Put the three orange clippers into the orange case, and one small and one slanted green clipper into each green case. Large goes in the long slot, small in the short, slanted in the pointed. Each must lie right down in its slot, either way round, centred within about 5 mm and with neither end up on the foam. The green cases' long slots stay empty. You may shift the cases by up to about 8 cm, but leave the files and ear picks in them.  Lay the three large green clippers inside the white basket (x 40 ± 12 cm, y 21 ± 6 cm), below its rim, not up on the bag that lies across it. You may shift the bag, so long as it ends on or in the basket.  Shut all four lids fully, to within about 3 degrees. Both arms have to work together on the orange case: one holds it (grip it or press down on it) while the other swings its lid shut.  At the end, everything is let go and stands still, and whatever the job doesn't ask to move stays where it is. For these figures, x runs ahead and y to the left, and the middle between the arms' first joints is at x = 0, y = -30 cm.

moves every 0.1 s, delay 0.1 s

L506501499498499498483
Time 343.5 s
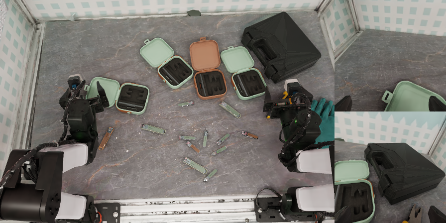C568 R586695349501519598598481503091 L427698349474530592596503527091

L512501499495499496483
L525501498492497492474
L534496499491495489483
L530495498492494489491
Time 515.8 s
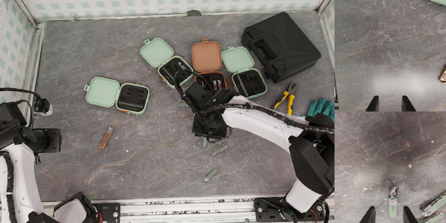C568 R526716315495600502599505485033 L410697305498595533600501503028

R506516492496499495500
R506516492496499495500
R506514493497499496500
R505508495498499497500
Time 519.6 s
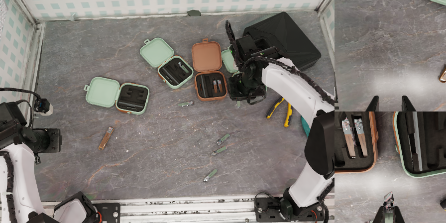C568 R554705344497600509599502510011 L410697305498595533600501503028

R527500535505487501491
R525503533505487501491
R521506530504488502491
R516507526504489502491
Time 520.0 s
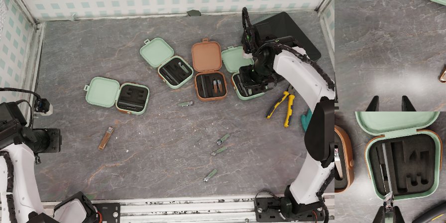C568 R564705356497599513598500519011 L410697305498595533600501503028

R511506521503490502491
R506503514503493503491
R503504512503494503491
R502506510503495503491
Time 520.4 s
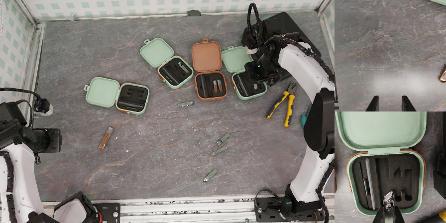C568 R568708361497599514596499527011 L410697305498595533600501503028

R502508510503496503491
R502508509502497503491
R502508508502497503491
R501508506501497503491
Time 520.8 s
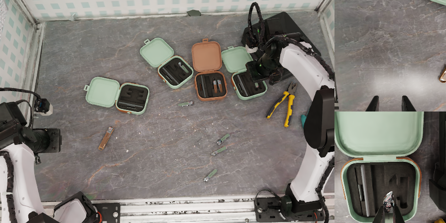C568 R569709363496599516595499530011 L410697305498595533600501503028

R500509505501498503491
R499509503501499503491
R498508502501500503491
R498507500500500503491
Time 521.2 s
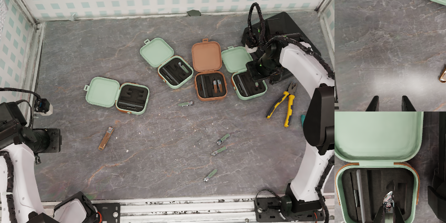C568 R570711365496598517595499532011 L410697305498595533600501503028

R499507498499500503491
R499507497499500503491
R499507497499500503491
R499507497499500503491
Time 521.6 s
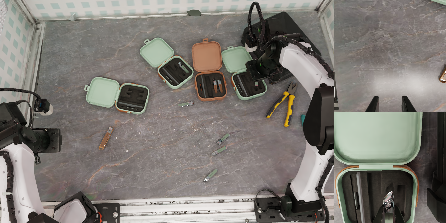C568 R570711366496598518595498533011 L410697305498595533600501503028

R499506497
R499503498
R499501499
hold
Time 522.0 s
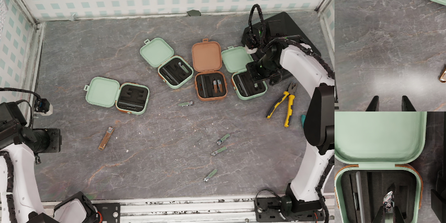C568 R570712365493598517595501532011 L410697305498595533600501503028

hold
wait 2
R502503500
R503506500501501500491
R503507500
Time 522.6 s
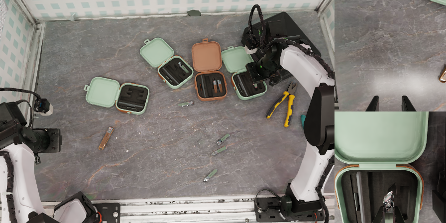C568 R570713365493598517595501532011 L410697305498595533600501503028

R502508501
R500506503
R500507503
R500506502
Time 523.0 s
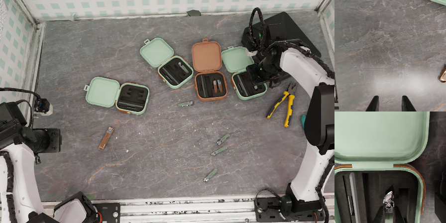C568 R571716364493598517595501532011 L410697305498595533600501503028

R500504502
R500502502
hold
hold
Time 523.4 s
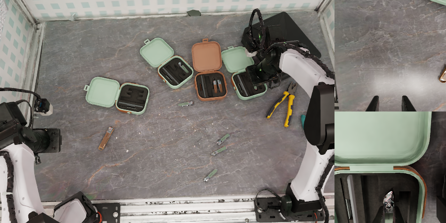C568 R571717365493598518595501532011 L410697305498595533600501503028

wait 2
R501501498
R502500496498500499491
R502500494497500499491
R503499492496500498491
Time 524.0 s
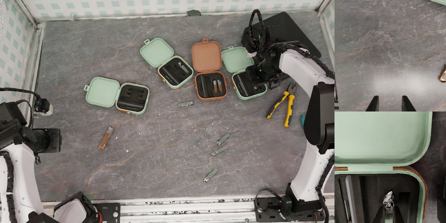C568 R571717364493598517595501532011 L410697305498595533600501503028

R503499492496500498491
R503499492496500498491
R503499494497500498491
R503499495498500498491
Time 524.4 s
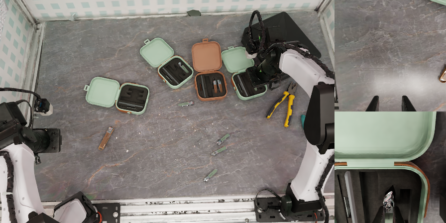C568 R571717363493599515595502532011 L410697305498595533600501503028

R503498496498500498514
R503498496498500498506
R503498496
R503498497
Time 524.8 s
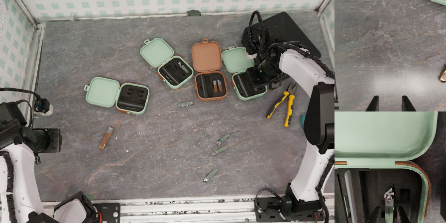C568 R571717362493599514595502532018 L410697305498595533600501503028

R502498498
R501497500
R501497501
R500497501
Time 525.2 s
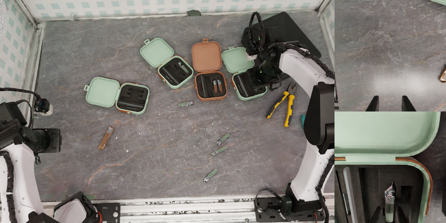C568 R571718361494599513595502532017 L410697305498595533600501503028

R500498502
R500498502
R499498502
R499499502
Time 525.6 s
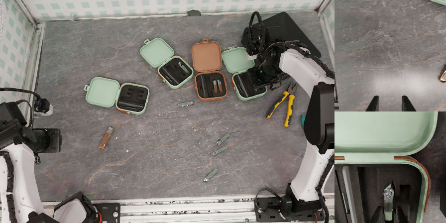C568 R572717361495599513595501532017 L410697305498595533600501503028

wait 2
R499494501
R499488501
R499475500
R499465498
R496465491501493501507
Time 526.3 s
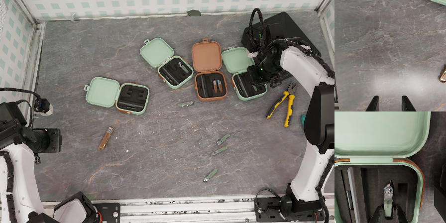C568 R571715362495599513595501532017 L410697305498595533600501503028

R493467484501487501507
R487476472500481502510
R482485465500477502506
R477494458499473503507
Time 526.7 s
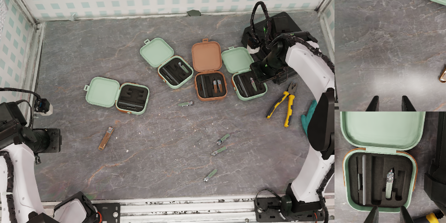C568 R571706361494599514592500539026 L410697305498595533600501503028

R472498456499471503505
R471497458501471504500
R471496461502471505500
R471495462503472505500
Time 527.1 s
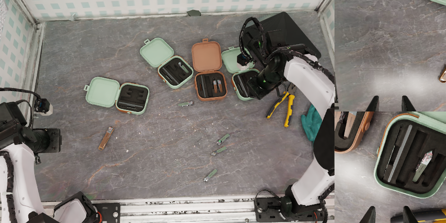C568 R566706348491599509579502561033 L410697305498595533600501503028

R471496463503472505500
R471497462502472505500
R472497461502471506500
R473498461502472506500
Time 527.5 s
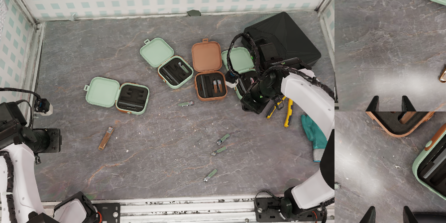C568 R558705335486599506556503582033 L410697305498595533600501503028

R473498459501472506500
R473498459501472505500
R473499459500472505500
R474500457500472505500
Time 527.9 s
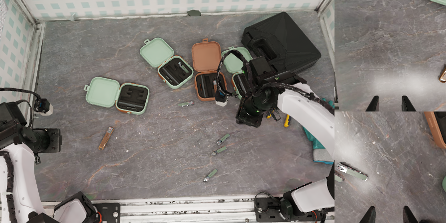C568 R552704325482598503535503594033 L410697305498595533600501503028

R475500456499473505500
R476500454499473505500
R477500454498473505500
R478501453498473505500
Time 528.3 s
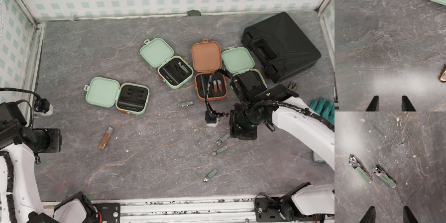C568 R544704312480598499504502600033 L410697305498595533600501503028

R478501453498473504500
R479501452497473504500
R479500453497474504500
R481503453497474504500
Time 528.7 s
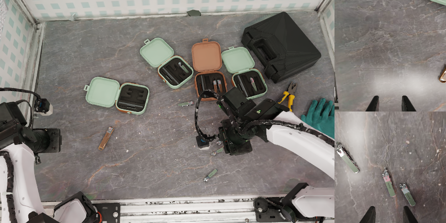C568 R537704301478597495479501598033 L410697305498595533600501503028

R482506452497474503500
R484513454497474503500
R485517460497476503500
R490515471497483503500
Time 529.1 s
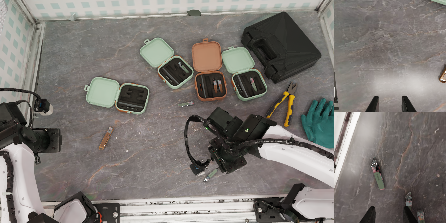C568 R531706287480597487449501586033 L410697305498595533600501503028

R492517480497487503500
R495520484497490503500
R496523484497491502500
R497517486497493502500
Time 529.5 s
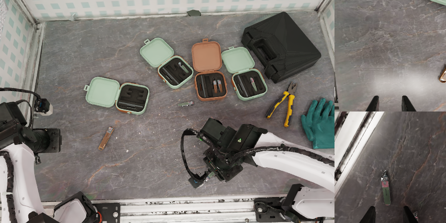C568 R529711282481597485439500579033 L410697305498595533600501503028

R497514489497495502500
R498513491497497502500
R500514490496498502500
R501514489496498501500
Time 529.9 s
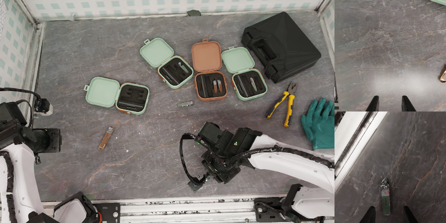C568 R528714282481597485436499577033 L410697305498595533600501503028

R501513490496498501500
R501513490496499501500
R502513490496499501500
R502510489496499501500
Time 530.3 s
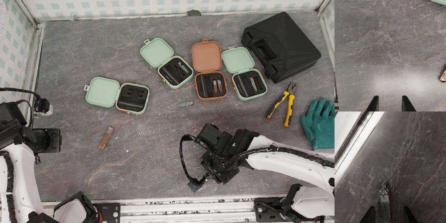C568 R528717282481597485435499576033 L410697305498595533600501503028

R501507490496499501500
R501505490496499501500
R502505489495499500500
R503505489495499500500
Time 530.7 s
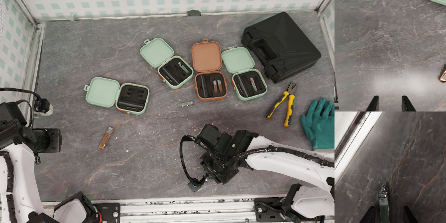C568 R528718282480597485435498576033 L410697305498595533600501503028

R503505489495499500500
R503504490496499500500
R502502493
R500501496
